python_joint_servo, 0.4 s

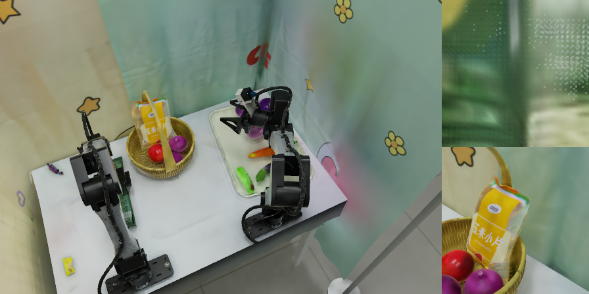R joints -27 64 33 11 -68 -19, 315 -216 244, 74 66 -13, 67 -74 0, 79. L joints -2 112 71 -54 0 3, 320 219 15, -9 1 -100, -10 -100 0, 85. Camera -417 143 1164, 54 -24 -81, -42 -91 -1
right.servo_j([-0.472, 1.115, 0.577, 0.186, -1.183, -0.331])
right.gripper.move(0.079)
left.servo_j([-0.039, 1.958, 1.234, -0.941, -0.006, 0.059])
left.gripper.move(0.085)

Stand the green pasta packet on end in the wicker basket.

left.servo_j([0.074, 1.780, 1.404, -1.173, 0.148, 0.190])
left.gripper.move(0.044)
